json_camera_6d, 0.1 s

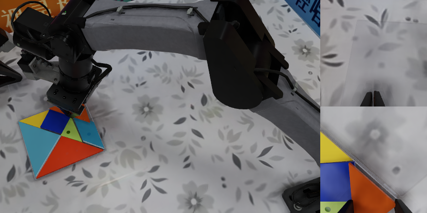R -180 -6 697, -23 47 85, 36 -77 53, 49. L -328 -67 745, 65 6 76, 50 72 -48, 4. Camera 608, 1 -54 -84
{"right": {"position": [-0.180, -0.006, 0.697], "rotation": [-0.906, -0.423, -0.007, 0.357, -0.772, 0.525], "gripper": 0.049}, "left": {"position": [-0.328, -0.067, 0.745], "rotation": [0.576, -0.688, -0.441, 0.496, 0.724, -0.480], "gripper": 0.004}}

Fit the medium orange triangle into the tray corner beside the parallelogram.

{"right": {"position": [-0.180, -0.008, 0.696], "rotation": [-0.909, -0.416, -0.005, 0.352, -0.774, 0.527], "gripper": 0.045}, "left": {"position": [-0.329, -0.063, 0.748], "rotation": [0.585, -0.693, -0.421, 0.498, 0.717, -0.488], "gripper": 0.005}}
